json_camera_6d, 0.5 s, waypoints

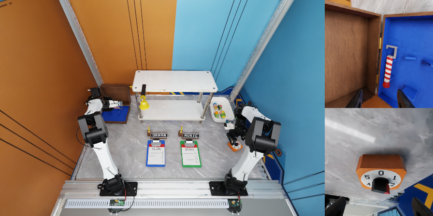R 492 218 873, 14 87 47, 92 -29 27, 89. L -383 -25 1023, 14 2 99, 4 100 -3, 47. Camera 863, 1 -65 -76
{"right": {"position": [0.492, 0.218, 0.873], "rotation": [-0.368, -0.394, 0.842, 0.920, -0.287, 0.268], "gripper": 0.089}, "left": {"position": [-0.383, -0.025, 1.023], "rotation": [0.989, -0.046, -0.139, 0.042, 0.999, -0.027], "gripper": 0.047}}

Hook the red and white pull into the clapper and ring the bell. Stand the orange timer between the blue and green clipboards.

{"right": {"position": [0.492, 0.216, 0.871], "rotation": [-0.365, -0.412, 0.835, 0.921, -0.288, 0.261], "gripper": 0.090}, "left": {"position": [-0.393, -0.009, 1.054], "rotation": [0.995, 0.002, -0.099, -0.011, 0.996, -0.089], "gripper": 0.048}}
